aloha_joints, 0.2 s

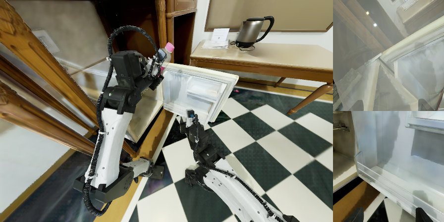R joints 38 34 28 -4 25 2, 260 -55 269, 96 22 -15, 22 -97 4, 55. L joints -10 68 103 -43 3 37, 325 106 526, 97 -21 -14, -25 -77 -59, 58. Camera -91 -4 722, 65 12 -75, 12 -99 -6
[-0.171, 1.195, 1.801, -0.743, 0.046, 0.647, 0.62, 0.660, 0.589, 0.488, -0.061, 0.436, 0.032, 0.58]

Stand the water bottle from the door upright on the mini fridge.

[-0.159, 1.265, 1.909, -0.667, -0.030, 0.465, 0.18, 0.808, 0.553, 0.570, -0.237, 0.453, 0.070, 0.58]
